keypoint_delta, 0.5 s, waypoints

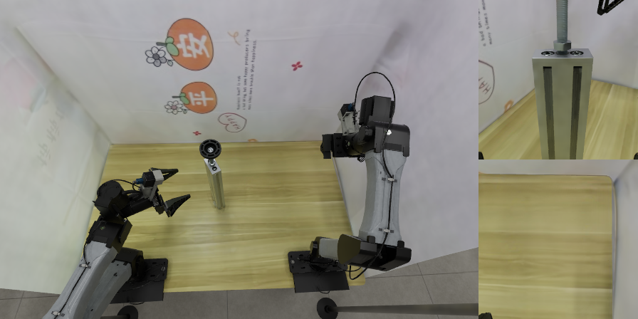R 304 638 421, -5 88 47, 100 2 6, 92. L -171 683 320, 88 7 47, 47 1 -88, 92. Camera 949, 1 86 51, 100 -1 0

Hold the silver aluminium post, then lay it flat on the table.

L563583531501484498503488499
